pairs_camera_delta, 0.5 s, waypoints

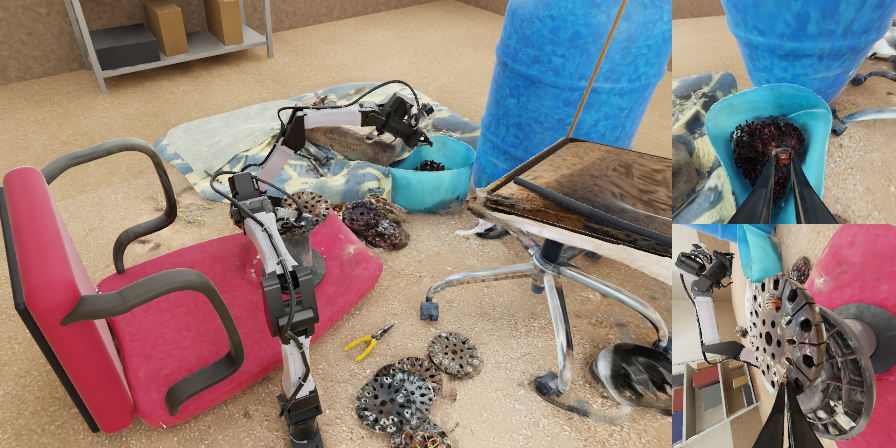R -136 -25 1278, 37 -5 93, -13 99 10, 0. L 311 -284 1669, 82 24 53, 29 61 -74, 15. Camera 1112, 0 -78 -63

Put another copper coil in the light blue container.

R: position x=+3 y=+15 z=+11 rotation rx=-3.1 ry=+0.7 rz=-0.8 | L: position x=+47 y=+18 z=+61 rotation rx=-0.4 ry=-5.7 rz=-3.7 grip=-5
